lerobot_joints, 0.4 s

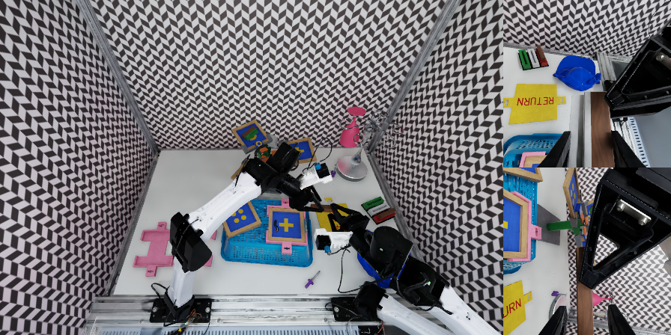R joints 46 28 42 -28 20 -77, 209 -178 297, 88 40 -25, 28 -2 96, 39. L joints -47 114 120 -55 47 20, 239 -139 295, -25 -82 -51, -95 10 31, 39. Camera -107 58 905, 63 1 -78, -1 -100 -1
{"right_j1.pos": 45.5, "right_j2.pos": 27.8, "right_j3.pos": 41.7, "right_j4.pos": -28.3, "right_j5.pos": 20.3, "right_j6.pos": -77.1, "right_grip.pos": 41, "left_j1.pos": -47.4, "left_j2.pos": 114.0, "left_j3.pos": 119.5, "left_j4.pos": -54.9, "left_j5.pos": 47.4, "left_j6.pos": 20.1, "left_grip.pos": 41}

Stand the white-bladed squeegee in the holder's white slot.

{"right_j1.pos": 44.9, "right_j2.pos": 28.7, "right_j3.pos": 41.7, "right_j4.pos": -28.0, "right_j5.pos": 19.6, "right_j6.pos": -77.1, "right_grip.pos": 0, "left_j1.pos": -47.4, "left_j2.pos": 114.0, "left_j3.pos": 119.5, "left_j4.pos": -54.9, "left_j5.pos": 47.4, "left_j6.pos": 20.1, "left_grip.pos": 0}
